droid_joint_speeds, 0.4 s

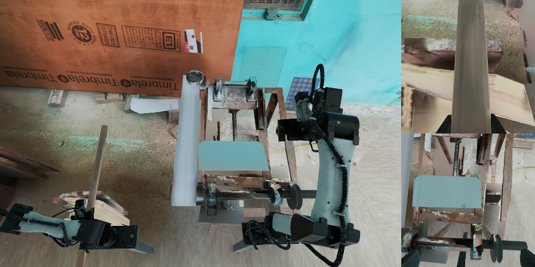R joints -12 77 99 -83 -6 -12, 280 -350 1175, 49 1 -87, 3 -100 0, 94. L joints 80 177 57 43 48 72, 168 544 572, 75 3 -66, 4 -100 0, 34. Camera -104 -21 1804, 51 -3 -86, -3 -100 2

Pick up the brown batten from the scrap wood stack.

[0.00, 0.00, 0.00, 0.00, 0.00, 0.00, 0.00, -0.02, -0.33, -0.24, -0.03, 0.18, 0.01, 1.00]
